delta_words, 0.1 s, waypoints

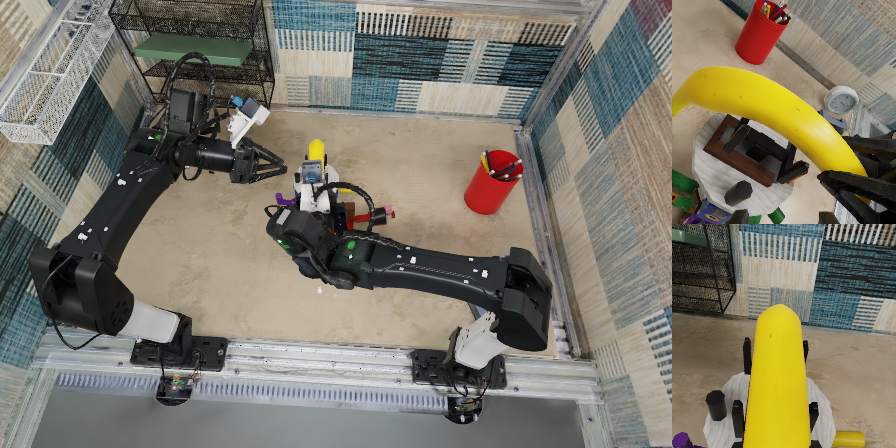R -22 651 447, -2 25 97, 100 -6 3, 24. L -98 633 486, 93 37 9, 29 -53 -79, 31. Camera 946, 2 87 49, 100 -2 0

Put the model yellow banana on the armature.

R down 12 away 2 tipleft 1 close 23 L right 0 tipaway 0 close 1
